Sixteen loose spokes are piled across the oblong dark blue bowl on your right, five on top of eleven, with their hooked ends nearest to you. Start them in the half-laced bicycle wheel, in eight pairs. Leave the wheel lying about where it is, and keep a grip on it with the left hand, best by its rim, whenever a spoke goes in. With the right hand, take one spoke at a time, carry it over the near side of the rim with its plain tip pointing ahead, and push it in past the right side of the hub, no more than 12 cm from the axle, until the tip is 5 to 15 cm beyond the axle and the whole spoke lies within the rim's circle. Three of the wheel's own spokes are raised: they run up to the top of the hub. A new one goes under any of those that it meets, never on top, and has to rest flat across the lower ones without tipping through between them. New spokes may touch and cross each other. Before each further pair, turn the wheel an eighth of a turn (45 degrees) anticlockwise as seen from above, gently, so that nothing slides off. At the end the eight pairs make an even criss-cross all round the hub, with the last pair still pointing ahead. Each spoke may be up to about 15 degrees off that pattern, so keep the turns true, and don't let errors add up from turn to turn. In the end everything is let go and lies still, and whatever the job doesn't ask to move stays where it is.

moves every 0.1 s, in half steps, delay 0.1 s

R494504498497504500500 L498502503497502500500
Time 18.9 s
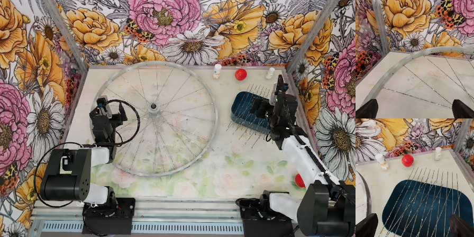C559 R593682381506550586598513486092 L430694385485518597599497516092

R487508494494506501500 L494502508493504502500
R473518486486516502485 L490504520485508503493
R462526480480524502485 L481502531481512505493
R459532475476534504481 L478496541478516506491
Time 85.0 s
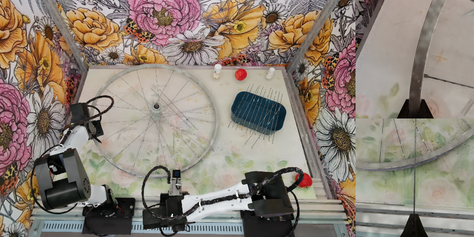C559 R499714298492585553600510500001 L408716363477588542593507536013

R500520587501496496500
R501520557499492494500
R505514562502494494500
R498512567502492497500
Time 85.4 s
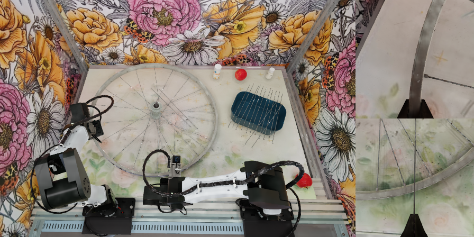C559 R499716311493585553600509498001 L408716364477588543593507537013

R498512580502492497500
R501514567502494497500
R498514564504492498500
R496518570505492497500
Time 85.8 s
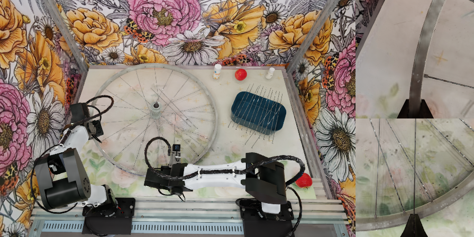C559 R499716322493584553600509498001 L408716364477588543593507537013

R499520586505494497500
R498522570505496497500
R496524573508494496500
R490522574508494496500
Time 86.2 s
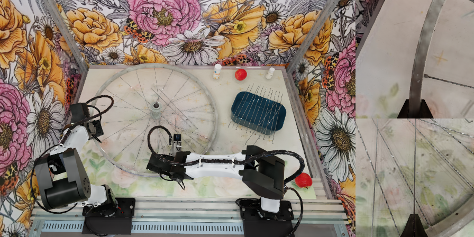C559 R499717333494584554600509498001 L408716364477588543593507537013

R490524581508494496500
R489522578507494498500
R483520563506492499500
R480520548504492501500
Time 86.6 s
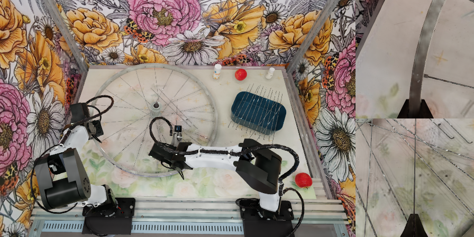C559 R501719344495582557600507497001 L408716364477588543593507537013

R478522538503492500500
R480522532502494501500
R482522529502494501500
R485520526
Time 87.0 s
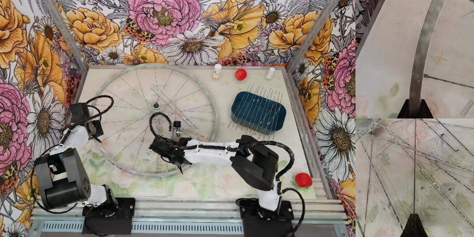C559 R500720350495581558600507498001 L408716364477588543593507537013

R485520519
R484522518
R482524519
R482524519
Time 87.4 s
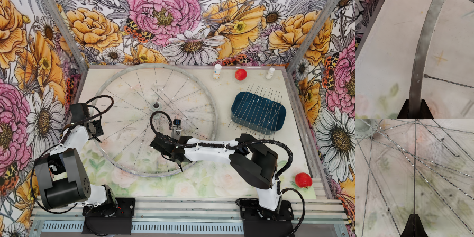C559 R500720352495581559600507499001 L408716364477588543593507536013

R483522515
R483520509
R483518505499494502500
R483518505
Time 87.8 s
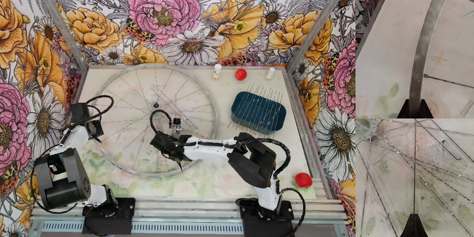C559 R500721354495580559600507499001 L408716364477588543593507536013

R485518503
R485518503
R488516503
R489510501
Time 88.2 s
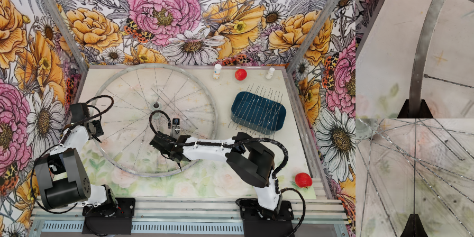C559 R499722354495580559600506500001 L408716364477587543593507536013

R492504501
R494500501
hold
hold
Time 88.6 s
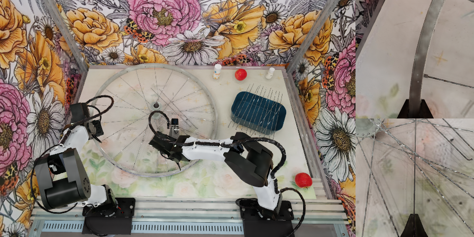C559 R498723354493580559600508501001 L408716364477587543593507536013

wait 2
R502504501
R500506503
R498510506503500500500
R497512508
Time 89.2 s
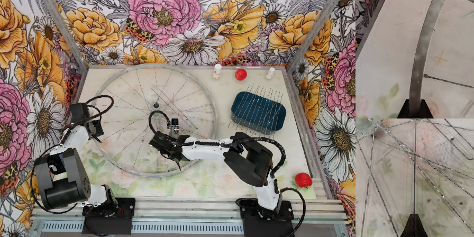C559 R498724354493581559600508501001 L408716364477587543593507536013

R497510508504498501507
R498510506506500499507
R502506504504500498510
R506508499502500497507
